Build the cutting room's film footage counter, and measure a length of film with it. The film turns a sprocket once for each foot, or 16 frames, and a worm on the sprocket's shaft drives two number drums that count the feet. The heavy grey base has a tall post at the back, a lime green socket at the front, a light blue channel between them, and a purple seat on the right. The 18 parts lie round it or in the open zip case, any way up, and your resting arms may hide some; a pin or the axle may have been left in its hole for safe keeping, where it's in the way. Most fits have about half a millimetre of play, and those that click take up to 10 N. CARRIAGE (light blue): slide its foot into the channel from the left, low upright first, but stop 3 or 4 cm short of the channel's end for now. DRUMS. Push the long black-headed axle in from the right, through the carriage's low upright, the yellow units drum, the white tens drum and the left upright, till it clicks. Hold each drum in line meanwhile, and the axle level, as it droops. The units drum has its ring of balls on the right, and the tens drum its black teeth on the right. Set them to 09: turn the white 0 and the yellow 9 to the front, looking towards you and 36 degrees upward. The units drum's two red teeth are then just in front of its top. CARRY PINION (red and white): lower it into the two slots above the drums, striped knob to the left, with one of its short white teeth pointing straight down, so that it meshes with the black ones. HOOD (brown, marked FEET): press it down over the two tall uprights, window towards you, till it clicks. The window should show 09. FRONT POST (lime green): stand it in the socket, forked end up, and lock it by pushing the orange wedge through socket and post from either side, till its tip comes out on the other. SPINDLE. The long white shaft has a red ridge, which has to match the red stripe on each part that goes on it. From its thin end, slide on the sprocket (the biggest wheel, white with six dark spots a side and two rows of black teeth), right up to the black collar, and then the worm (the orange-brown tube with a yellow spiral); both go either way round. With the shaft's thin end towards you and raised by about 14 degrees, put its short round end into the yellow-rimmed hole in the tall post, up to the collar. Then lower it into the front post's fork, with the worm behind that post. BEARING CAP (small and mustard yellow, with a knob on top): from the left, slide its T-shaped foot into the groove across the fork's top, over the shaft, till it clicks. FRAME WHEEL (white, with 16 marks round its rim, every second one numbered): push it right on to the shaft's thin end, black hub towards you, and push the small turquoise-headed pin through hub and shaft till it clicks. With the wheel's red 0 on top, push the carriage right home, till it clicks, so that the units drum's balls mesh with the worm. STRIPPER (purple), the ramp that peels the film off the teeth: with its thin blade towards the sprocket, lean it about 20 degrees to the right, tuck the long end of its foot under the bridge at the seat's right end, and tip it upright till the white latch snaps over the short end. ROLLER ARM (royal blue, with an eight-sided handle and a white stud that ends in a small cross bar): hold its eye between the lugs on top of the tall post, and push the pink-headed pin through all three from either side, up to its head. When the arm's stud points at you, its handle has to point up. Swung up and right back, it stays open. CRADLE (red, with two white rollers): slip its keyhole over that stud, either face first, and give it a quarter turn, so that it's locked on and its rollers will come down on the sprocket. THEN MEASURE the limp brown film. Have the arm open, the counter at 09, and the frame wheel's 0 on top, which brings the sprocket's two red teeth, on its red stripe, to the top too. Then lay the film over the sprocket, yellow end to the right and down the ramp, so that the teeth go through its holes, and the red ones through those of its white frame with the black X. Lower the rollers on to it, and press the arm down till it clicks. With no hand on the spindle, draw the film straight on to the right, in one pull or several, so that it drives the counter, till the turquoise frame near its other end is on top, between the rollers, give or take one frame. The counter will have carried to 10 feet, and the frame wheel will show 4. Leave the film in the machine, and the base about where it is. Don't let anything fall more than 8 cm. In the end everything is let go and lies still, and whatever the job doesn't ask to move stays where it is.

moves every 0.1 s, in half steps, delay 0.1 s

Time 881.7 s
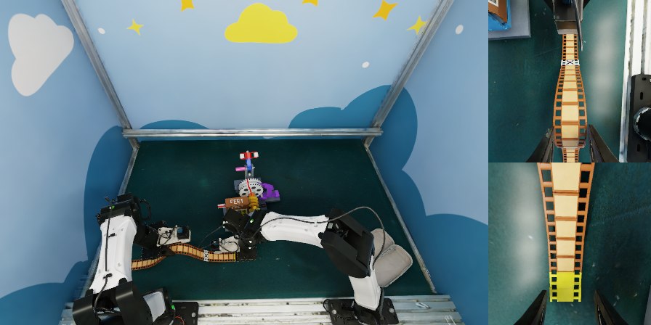C552 R505726326478597500488498599050 L453698320543590506510502400034

R513514495
R513512495
R515512493
R515512493
R512510494
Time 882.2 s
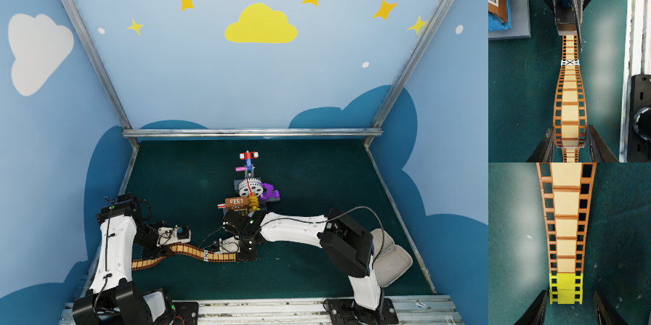C552 R506728325479598499488498599050 L453698320543590506510502400034

R507504497
hold
hold
hold
R500498500500500500460
